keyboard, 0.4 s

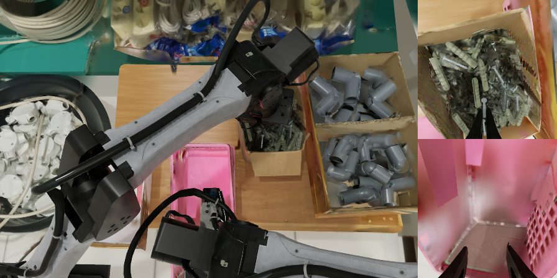R -6 656 7, -15 99 -1, 99 15 5, 42. L 114 623 282, 25 95 18, 95 -20 -24, 3. Camera 729, 0 94 35, 100 0 0

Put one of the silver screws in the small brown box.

L> d5 f10 x3
